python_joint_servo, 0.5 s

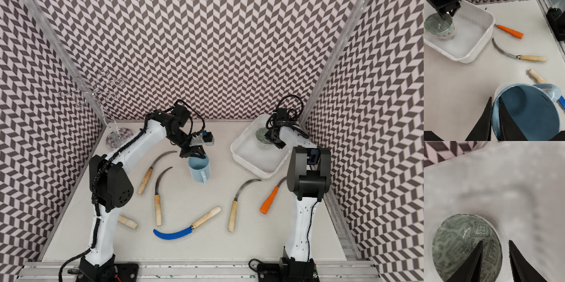R joints -4 131 106 -35 11 39, 556 -374 61, 46 -22 -86, -67 -72 -17, 39. L joints -27 131 126 -70 39 65, 396 -14 163, -11 -65 -75, -99 14 2, 11. Camera -42 -57 798, 63 1 -78, 0 -100 -1
right.servo_j([-0.067, 2.285, 1.855, -0.619, 0.184, 0.685])
right.gripper.move(0.039)
left.servo_j([-0.466, 2.285, 2.201, -1.215, 0.679, 1.138])
left.gripper.move(0.011)

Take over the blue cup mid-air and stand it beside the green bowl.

right.servo_j([-0.010, 2.023, 1.787, -0.763, 0.178, 0.556])
right.gripper.move(0.040)
left.gripper.move(0.000)
